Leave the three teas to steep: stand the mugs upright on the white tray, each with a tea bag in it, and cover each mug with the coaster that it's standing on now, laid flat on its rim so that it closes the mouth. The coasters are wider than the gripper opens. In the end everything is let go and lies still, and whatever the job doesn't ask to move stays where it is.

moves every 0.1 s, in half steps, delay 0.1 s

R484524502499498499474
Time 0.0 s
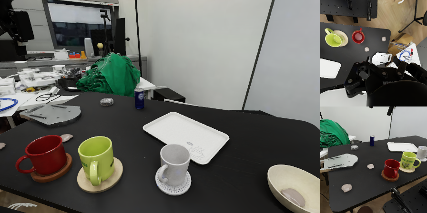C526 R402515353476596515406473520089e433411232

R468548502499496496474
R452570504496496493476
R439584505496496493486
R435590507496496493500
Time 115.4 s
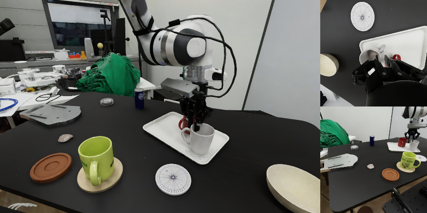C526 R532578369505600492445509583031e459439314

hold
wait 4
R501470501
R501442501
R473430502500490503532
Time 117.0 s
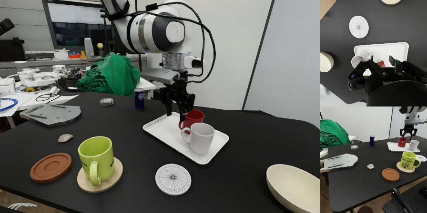C526 R514571372505600493434508574063e451430307

R401494488503486503500
R415492488501488501500
R412494490501488501500
R409494491503488503500
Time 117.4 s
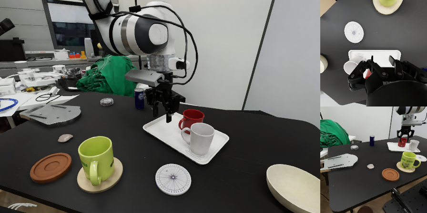C526 R502572372505600494429508570063e447428306

R401496491503486503500
R419494489503488503500
R416494489501488504500
R413494489501488504500
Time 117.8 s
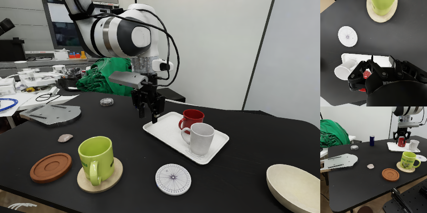C526 R488574372504600495423506564063e443426304

R406496491503486503500
R421494490501488501500
R418494490501488501500
R415494490501488501500
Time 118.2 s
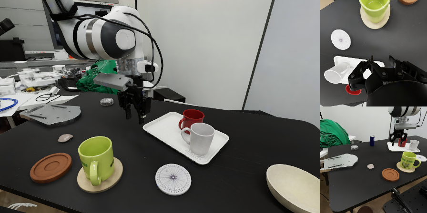C526 R477575373504600496420506559063e440425304

R406496491503486503500
R422494492501488501500
R421496490501488501500
R418496490501488501500
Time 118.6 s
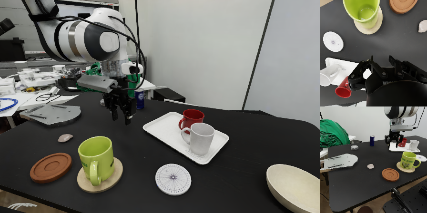C526 R465577373504600497416505554063e436425303

R408496492501486504500
R423494490501488504500
R422494492501488501500
R422496492501488501500
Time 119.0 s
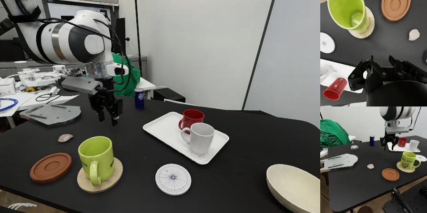C526 R453578373503600497412504547063e433425303

R411498492501486501500
R425496492501488501500
R425500492501490501500
R423502493501490501500
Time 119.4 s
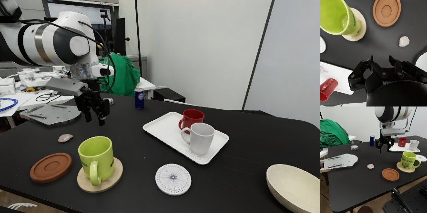C526 R440579374502600498409503541063e429425303

R415506493501490501500
R431506494500492500500
R428516494500490500500
R428524497500488500500
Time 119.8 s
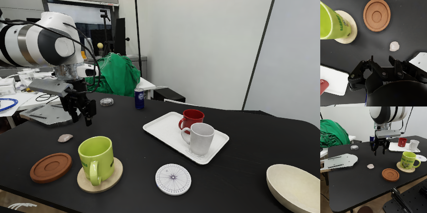C526 R428580373501600499407502537063e425425303

R425530500500486500500
R435528501500488500500
R451534505500488500500
R465538508500488500500
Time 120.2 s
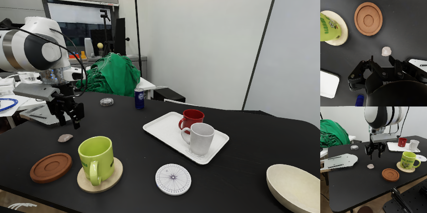C526 R417584372500600499405501530063e421427304

R478540509500490500500
R483540509500490500500
R487534510500488500500
R492528509500488500500
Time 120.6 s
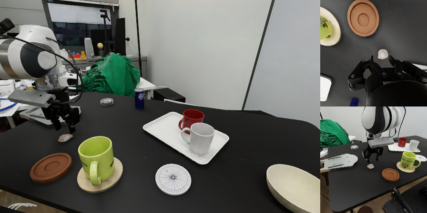C526 R412589372500600500404500527063e419430307

R493524510500490500500
R495520509500490500500
R495520509500490500500
R494520506500490500500
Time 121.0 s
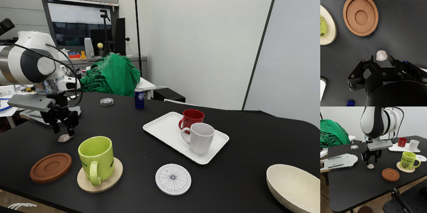C526 R410592373500600500403500523063e418433310

R497516506499492501500
R502510507499494501500
R504506507
R506502508
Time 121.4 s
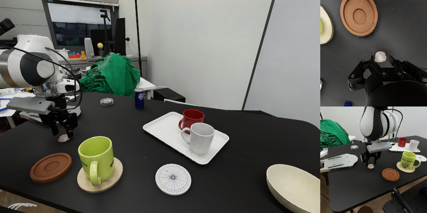C526 R409594373500600500402500521063e418434311

R507502507
R506502506
R503502503
hold
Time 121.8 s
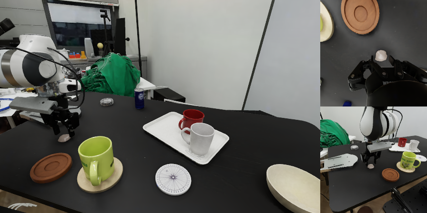C526 R410594374500600500402500520063e418434312

hold
R497500497
R499500496
hold
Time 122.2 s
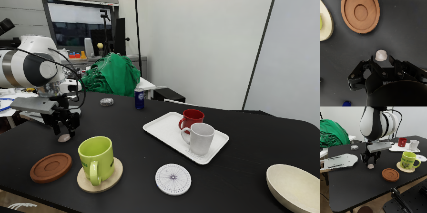C526 R410594374500600500402500519063e418435312

hold
hold
hold
hold
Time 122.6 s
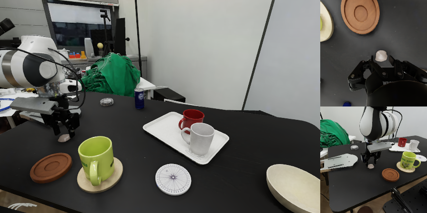C526 R410594373499600500402500520063e418435312

hold
R496500499501500499495
R493502496501500499495
R493508496501500499495
R493514496
R494518497
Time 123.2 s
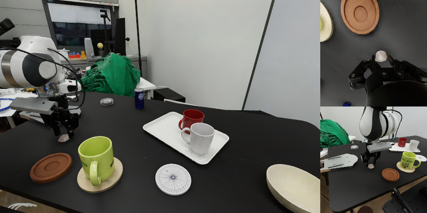C526 R409594373499600499402500519057e418435312

R496518499
R497516503
R496514504
R496510507
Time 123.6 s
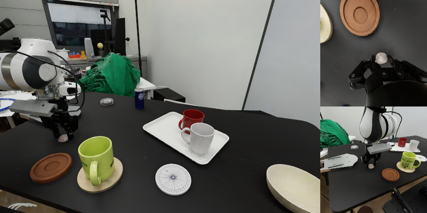C526 R409596372500600498402500519057e418436313

R496510507
R496508507
R496506507
R496506507
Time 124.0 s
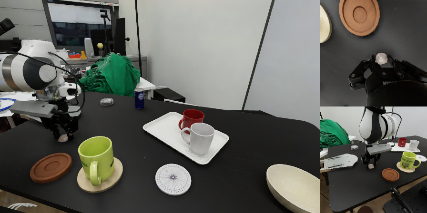C526 R409597372500600498402500519057e418436313

R496504507
R497504506
R499504501
hold
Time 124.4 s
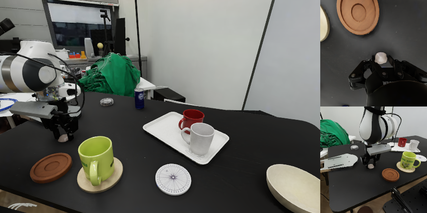C526 R409598373500600500402500519057e417437314

hold
hold
hold
hold
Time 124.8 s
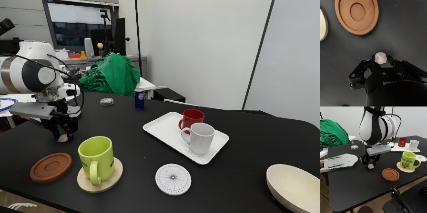C526 R408598373500600500402500520057e417437314

hold
hold
hold
hold
hold
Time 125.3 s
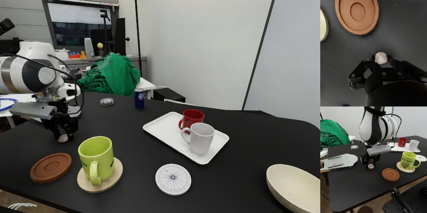C526 R409598373500600500402500520057e417437314

R501498499500500500460
R501498499499500501460
R500500497499500501460
R500502494497500500460
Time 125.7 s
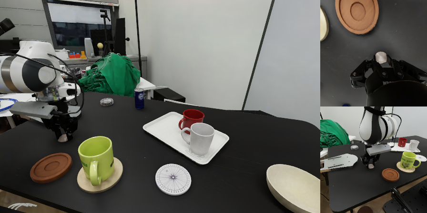C526 R409597373500600501402500520046e417437314

R500502494497500500460
R500502494497500500460
R500502494
R500502494
R500502494
R500502494
R500502494
R500502494
R500502494
R500502494
R500502494
R500502494
R500502494
R500502494
R504478496497504500490
R510456498497508500490
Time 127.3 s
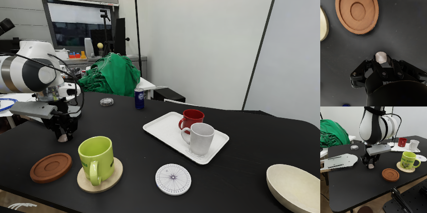C526 R409597373500600500402500520046e417437313

R536446509499514501490
R561438523501516501490
R578438528501520501490
R590446531501518501490
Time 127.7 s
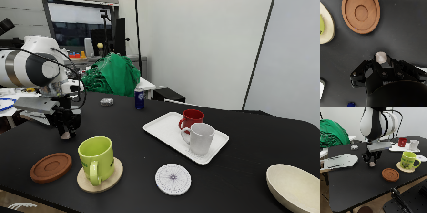C526 R414594375500600499403501526046e419435312

R593454533501516501490
R590460536501512501490
R563468530501506501490
R562472534503504503490
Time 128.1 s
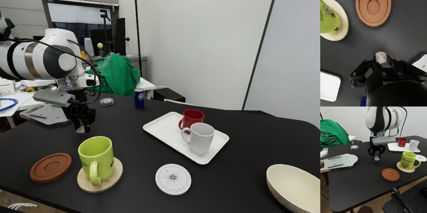C526 R429589378501600499407501536046e425432311

R567474537503504503490
R580472544503506503490
R564476537
R569476538501506501490
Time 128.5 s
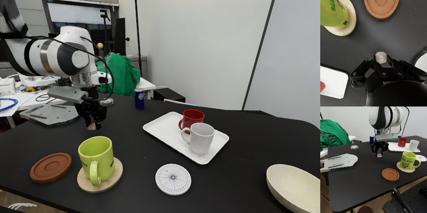C526 R437588381501600499408501539046e429432311

R572478541501508501490
R582478545501510501490
R563484541503506503490
R570486542503506503490
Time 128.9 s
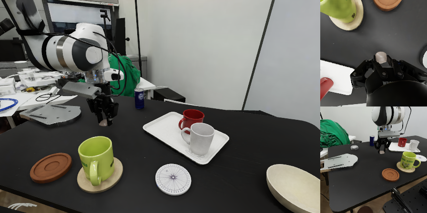C526 R449585385501600499411501545046e433432312

R574490544503508503490
R586490549501510501490
R567492542501506501490
R572492544501506501490
